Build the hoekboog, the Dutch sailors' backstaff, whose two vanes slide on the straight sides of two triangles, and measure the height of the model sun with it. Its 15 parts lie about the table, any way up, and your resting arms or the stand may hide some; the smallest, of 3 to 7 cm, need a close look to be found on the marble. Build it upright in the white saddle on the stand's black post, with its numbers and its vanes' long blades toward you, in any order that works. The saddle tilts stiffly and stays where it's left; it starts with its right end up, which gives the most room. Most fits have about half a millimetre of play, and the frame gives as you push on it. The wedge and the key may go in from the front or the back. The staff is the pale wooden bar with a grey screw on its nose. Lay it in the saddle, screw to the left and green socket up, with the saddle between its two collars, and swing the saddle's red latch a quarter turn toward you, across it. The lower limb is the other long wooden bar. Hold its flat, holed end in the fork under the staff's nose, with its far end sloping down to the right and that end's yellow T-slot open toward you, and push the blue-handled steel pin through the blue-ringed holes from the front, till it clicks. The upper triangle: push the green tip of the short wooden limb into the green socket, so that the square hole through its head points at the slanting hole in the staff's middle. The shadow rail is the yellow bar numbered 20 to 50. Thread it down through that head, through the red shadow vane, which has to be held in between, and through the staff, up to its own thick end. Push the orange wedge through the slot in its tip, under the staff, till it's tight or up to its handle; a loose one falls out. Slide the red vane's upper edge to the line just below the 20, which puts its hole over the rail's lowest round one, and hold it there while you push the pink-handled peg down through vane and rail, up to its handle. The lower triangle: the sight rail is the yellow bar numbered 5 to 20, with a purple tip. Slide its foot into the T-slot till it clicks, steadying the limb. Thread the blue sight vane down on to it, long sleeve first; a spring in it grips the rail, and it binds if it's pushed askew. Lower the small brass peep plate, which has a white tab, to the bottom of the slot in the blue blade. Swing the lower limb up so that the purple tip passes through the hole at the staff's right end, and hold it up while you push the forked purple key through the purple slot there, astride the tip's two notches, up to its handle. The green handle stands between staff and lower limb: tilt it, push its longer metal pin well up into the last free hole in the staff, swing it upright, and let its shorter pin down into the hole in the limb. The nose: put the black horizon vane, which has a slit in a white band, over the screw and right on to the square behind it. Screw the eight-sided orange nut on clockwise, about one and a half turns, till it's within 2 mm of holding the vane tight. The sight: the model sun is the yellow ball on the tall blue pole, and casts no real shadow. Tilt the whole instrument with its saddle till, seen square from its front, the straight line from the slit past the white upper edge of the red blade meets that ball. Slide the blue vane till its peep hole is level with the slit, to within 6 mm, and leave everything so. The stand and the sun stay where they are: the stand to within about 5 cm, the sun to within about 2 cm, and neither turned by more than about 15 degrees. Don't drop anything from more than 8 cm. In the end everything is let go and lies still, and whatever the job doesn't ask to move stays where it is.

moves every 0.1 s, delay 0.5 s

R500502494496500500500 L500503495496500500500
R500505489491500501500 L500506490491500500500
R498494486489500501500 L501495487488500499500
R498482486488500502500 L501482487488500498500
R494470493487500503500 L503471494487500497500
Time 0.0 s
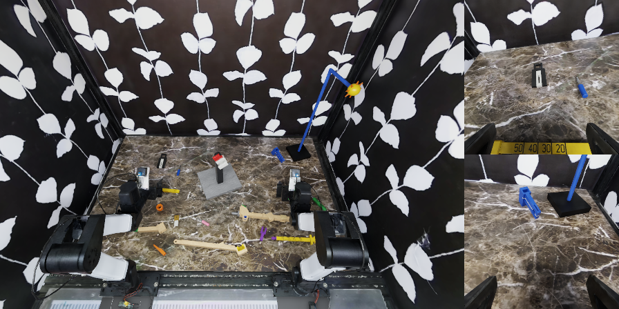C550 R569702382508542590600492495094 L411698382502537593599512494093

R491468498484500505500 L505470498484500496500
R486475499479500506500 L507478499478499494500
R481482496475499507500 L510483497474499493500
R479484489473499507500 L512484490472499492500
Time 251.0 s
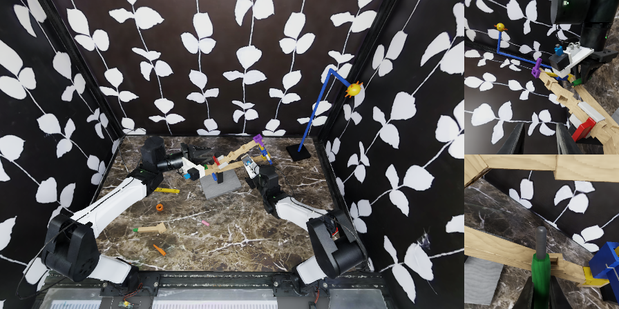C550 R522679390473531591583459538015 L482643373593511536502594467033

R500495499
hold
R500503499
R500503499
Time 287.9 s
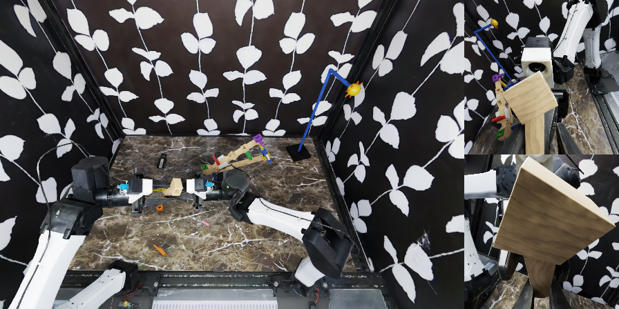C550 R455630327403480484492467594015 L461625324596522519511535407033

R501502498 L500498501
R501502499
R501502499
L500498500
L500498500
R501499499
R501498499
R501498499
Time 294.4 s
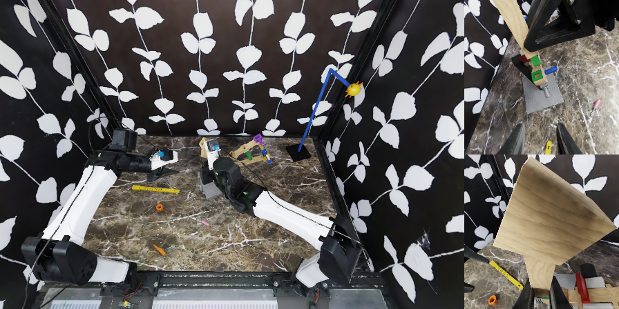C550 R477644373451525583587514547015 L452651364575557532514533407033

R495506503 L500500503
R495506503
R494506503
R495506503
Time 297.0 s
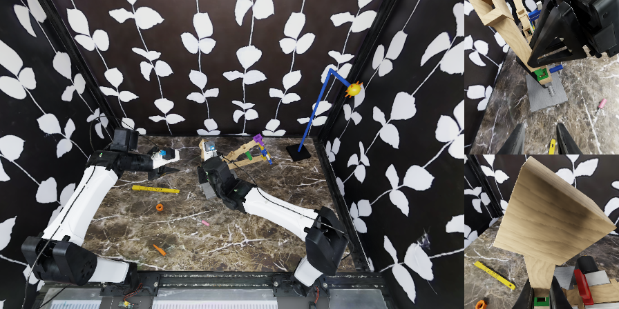C550 R475652376459532585591513539015 L453651366573558535516535408033

hold
hold
R501500501
R501501502
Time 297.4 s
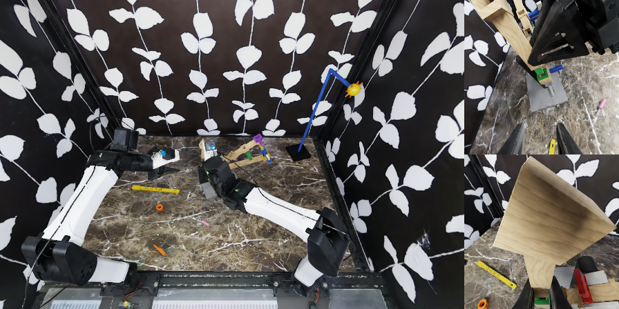C550 R476651375458532585591513539015 L453651366573558535516535408033

R501501502
R501502501
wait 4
R500502500
R500502500
R500502500
R500503500
R500504500
R501503500
R501502500
hold
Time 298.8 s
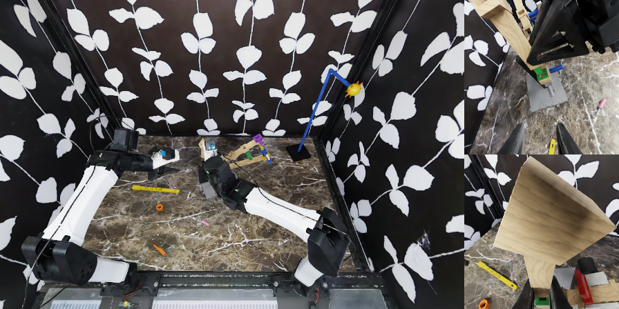C550 R475650375458531585591514540015 L453651366573558535516535408033

hold
hold
hold
R500502500
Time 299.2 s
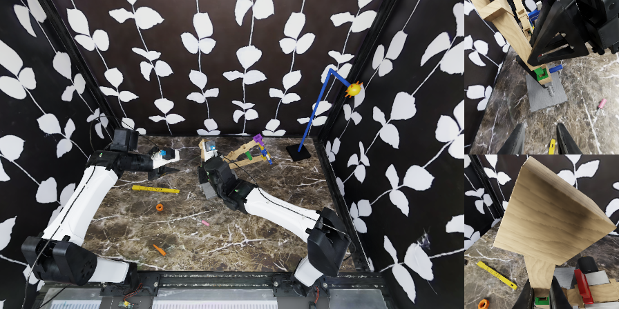C550 R476651375458531585591514540015 L453651366573558535516535408033

R500503500
R500505500
R500505500
R499504500
R499504500
R498504500
R498506500
R498507500
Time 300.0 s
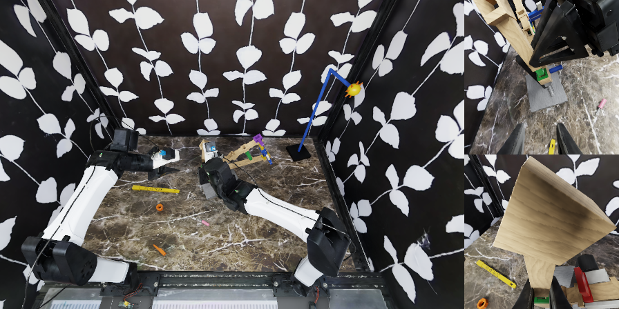C550 R476652375458532585591514539015 L453651366573558535516535408033

R498508500
R498509500
R498510500
R498509499
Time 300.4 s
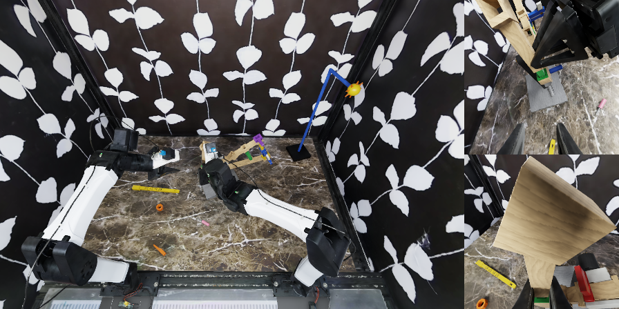C550 R476653375458531585591514540015 L453651366573558535516535408033

R498509499
R498508499
R498508500
R498508500
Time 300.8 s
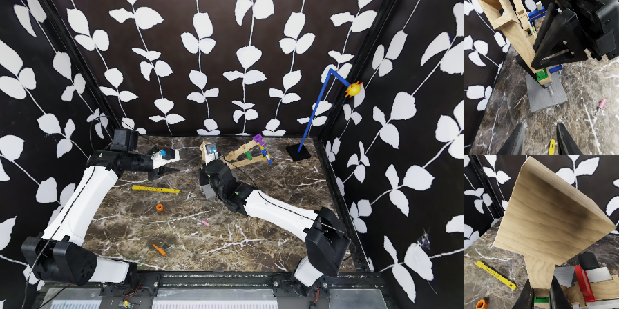C550 R476654375458530586591514540015 L453651366573558535516535408033

R498508500
R498508500
R499508500
R499507501
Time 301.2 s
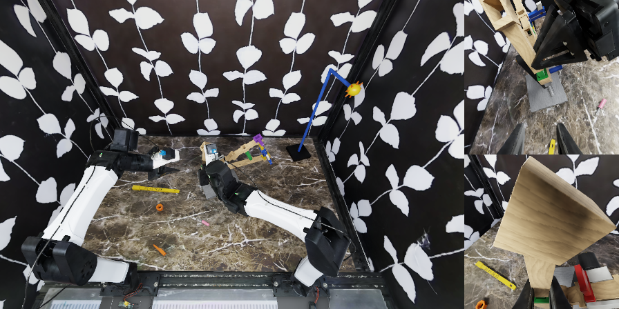C550 R476654375458530586591515539015 L453651366573558535516535408033

R499507501
R500507501
R500506501
R500503500
R500503500
R500503500
R501503500
R501502500
R501502500
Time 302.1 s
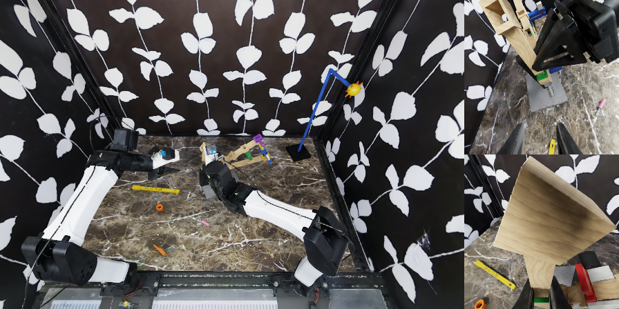C550 R476655376458531585591514539015 L453651366573558535516535408033

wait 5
R500509498498500498490
R499516497496499497490
R499524495495499495490
R500530494494499494490
R501532493493499493490
R501539492492498492490
R502537492492498491490
R502536492492498491490
R502536492492498491490
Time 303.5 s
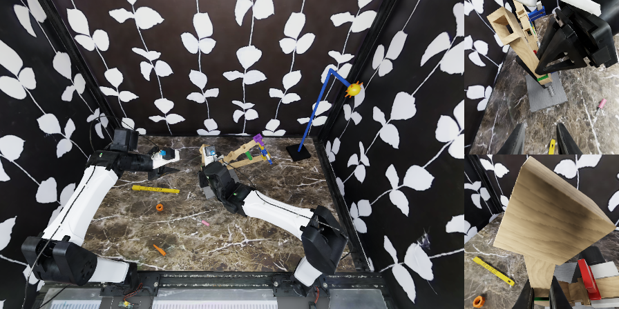C550 R475658375458533585591513540015 L453651366573558535516535408033

R502536492492498491490
R501524495494499494490
R500511497497500498490
R500503498499500500490
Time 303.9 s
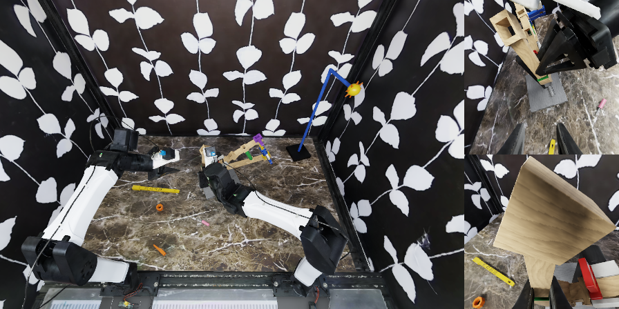C550 R475659375458532585591514540015 L453651366573558535516535408033

R500495500501501502490
R500495500
R500496499
R500497499
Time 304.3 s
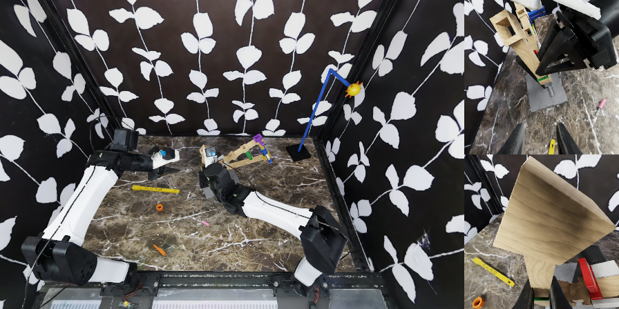C550 R475659375458532585591514540015 L453651366573558535516535408033

R500497499
R500496499
R500497499
R500497499
R500497499
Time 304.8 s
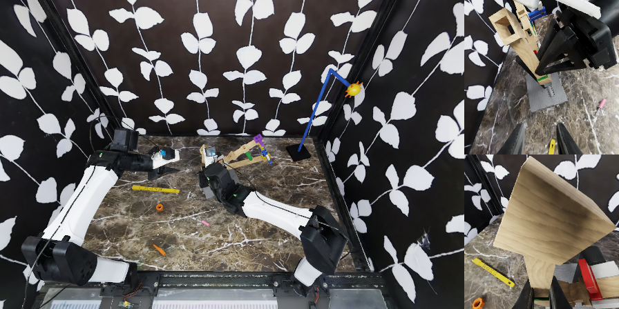C550 R475658376458531585591514539015 L453651366573558535516535408033

R500497500
R500497500
R500497500
R500497500
R500497500
R500497500
R500497500
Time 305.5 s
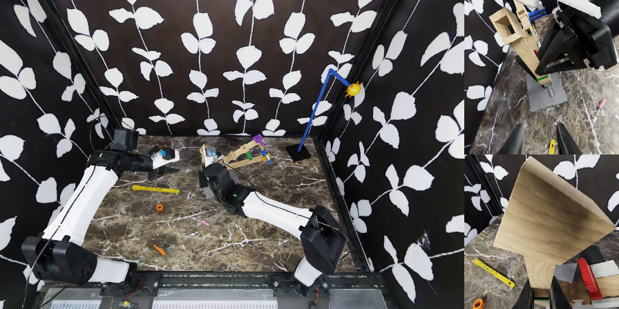C550 R475658376459531585591515539015 L453651366573558535516535408033

R500497500
R500497500
R500497500
R500497500
R500497500
R500498500
R500497500
R500498500
R500498500
R500498500
R500498500500500501519
R500498500500500500519
R500498500500500501515
R499498499
R499498499
R499498499
R499498499
R499498499
R499498499
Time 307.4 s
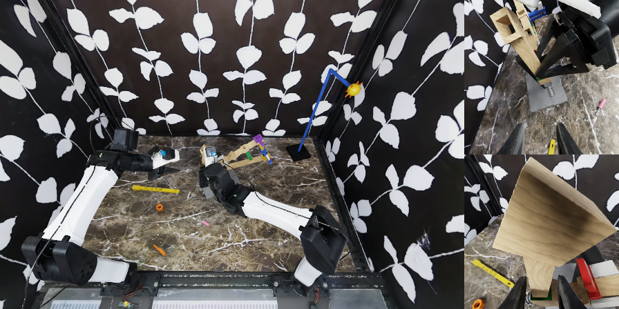C550 R476658376459531586591515538033 L453651366573558535516535408033

R499498499
R499498499
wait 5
R501500498
R503500495499501499500
R508501486497501498500
R513504478496500496500
R525514470491498491500
R535525465487496486500
R550538463479492479500
R560548462473489475500
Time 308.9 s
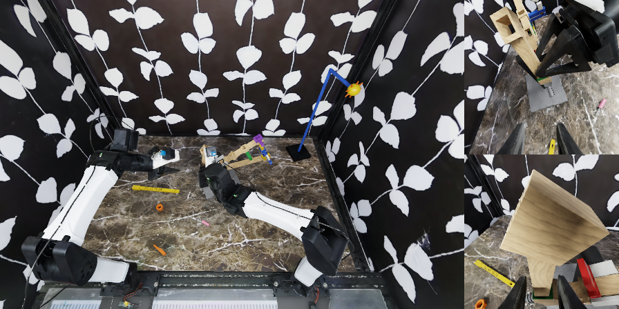C550 R475657374458531585591516539033 L453651366573558535516535408033

R572553463469487471500
R580557463467486469500
R582556460466484469500
R580551459466482470500
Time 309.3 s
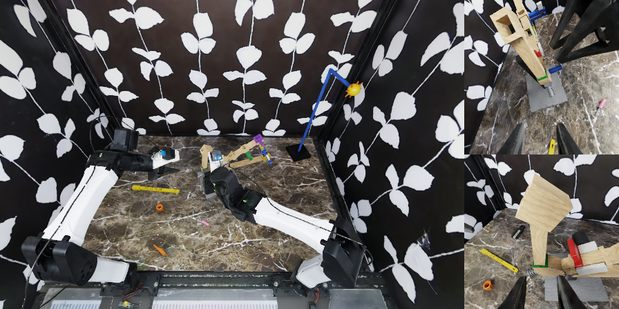C550 R482655365457537582590514541033 L453651366573558535516535408033

R579543460467482471500
R577535461469481473500
R577533462469482474500
R578533464469482474500
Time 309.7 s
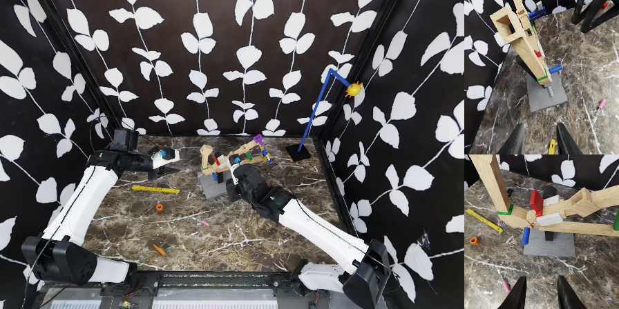C550 R504662357462564567589506545033 L453651366573558535516535408033

R579534466467483473500
R580534468467483474500
R580531469467484474500
R580529471468485474500
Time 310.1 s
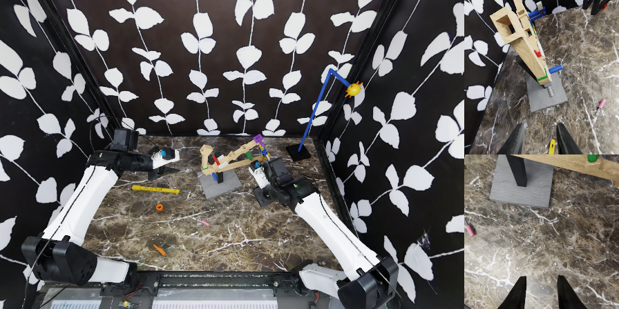C550 R530672351477587543585496552033 L453651366573558535516535408033

R576525473470486476500
R573523473470488477500
R568522473471489480500
R563523472471491481500
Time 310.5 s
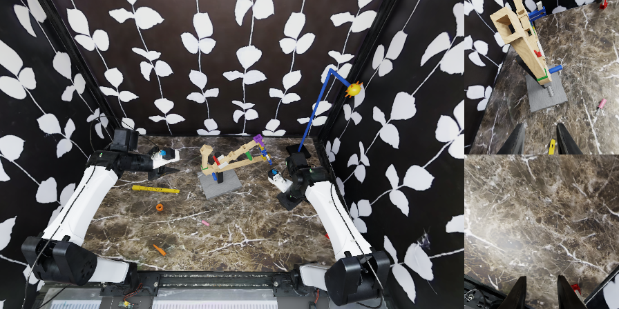C550 R556681345498598517580491560033 L453651366573558535516535408033

R554522472473492485500
R546521473475493488500
R532517477479495493500
R520515478482497496500
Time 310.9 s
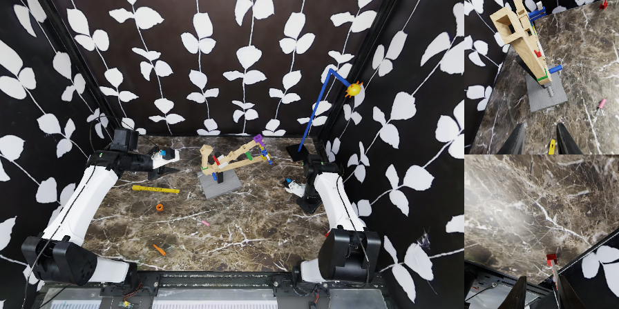C550 R578688341520598496573488567033 L453651366573558535516535408033

R510511482486498499500
R505509483488498500500
R503508484488499501500
R502508484488499501500
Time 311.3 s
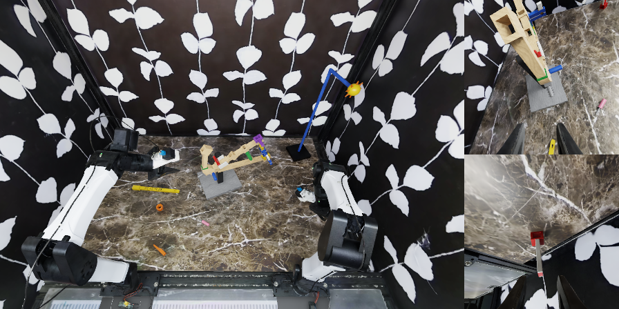C550 R594694337535592479569490572033 L453651366573558535516535408033

R501508483488499501500
R501507483489499501500
R500506484490499501500
R500502488492499501500
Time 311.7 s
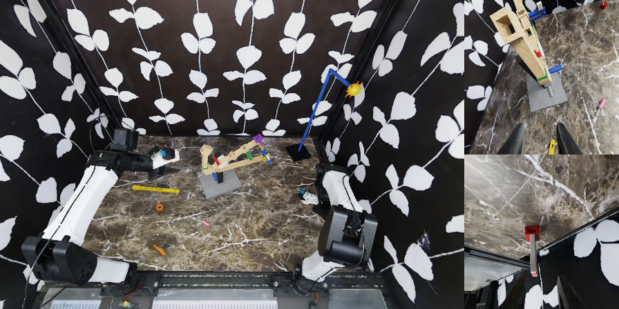C550 R598695336538589476568491573033 L453651366573558535516535408033

R500500492495500501500
R499499495
R499499498
hold
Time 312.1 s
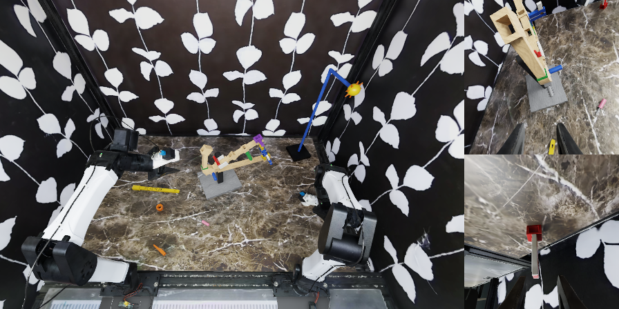C550 R598697334538588472568494573033 L453651366573558535516535408033

hold
hold
hold
R504505503502498499500
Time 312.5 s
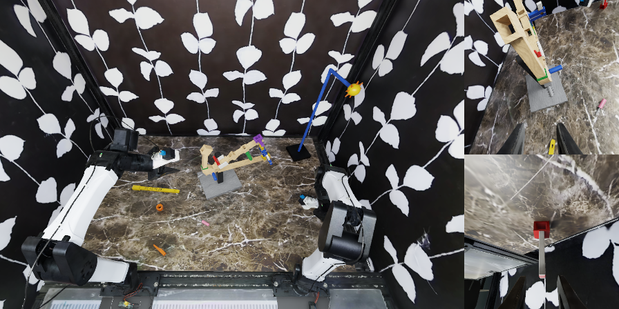C550 R598697332537587467568499574033 L453651366573558535516535408033

R508511505503496498500
R512519503503495498500
R514521502503495497500
R514519503504496497500
R511515504504497497500
R510512504504498498500
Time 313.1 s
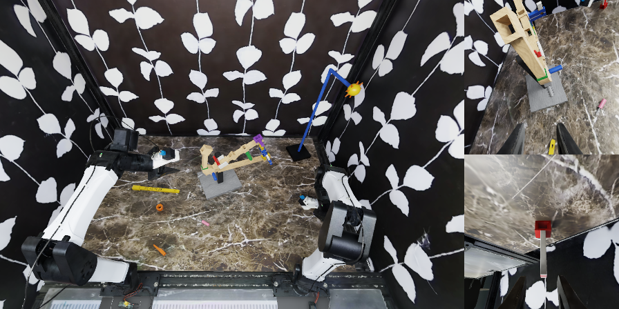C550 R598698331537587467567500574033 L453651366573558535516535408033

R508510502503498498500
R507509501503499498500
R505507502503499499500
R504506501502500499500
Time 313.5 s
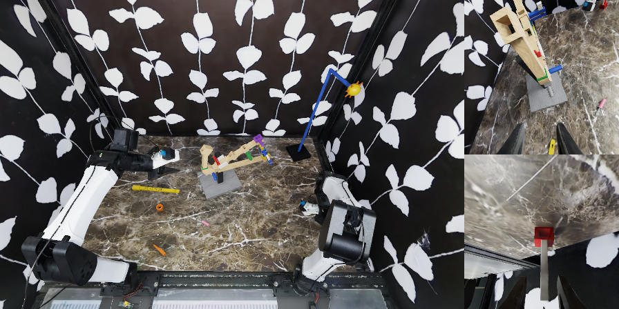C550 R601704329539586467565500576033 L453651366573558535516535408033

R504505500
R503506498501501499500
R503504499
R503502501
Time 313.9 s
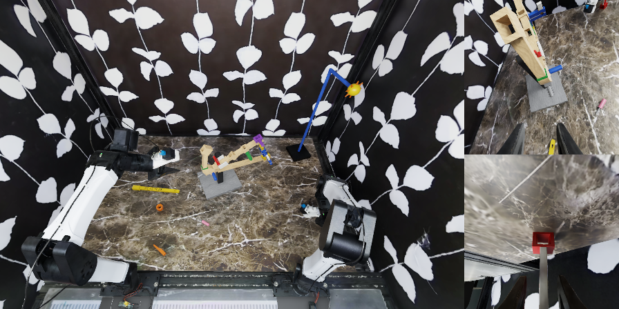C550 R602707328539586467564500577033 L453651366573558535516535408033

R503502502
R503502502
R502502503
R502502503
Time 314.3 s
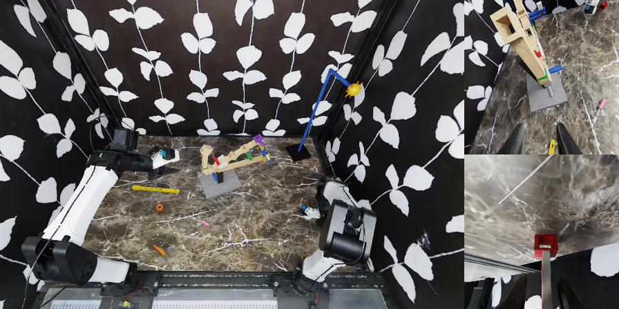C550 R603709327539586467564501577033 L453651366573558535516535408033

R502501503
R502501502
hold
hold
hold
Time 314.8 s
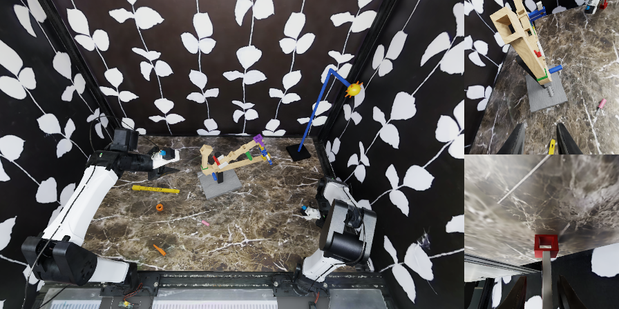C550 R603709327539586467565500576033 L453651366573558535516535408033

hold
R499500499499499501468
R499500499499500501468
R499500499500500500488
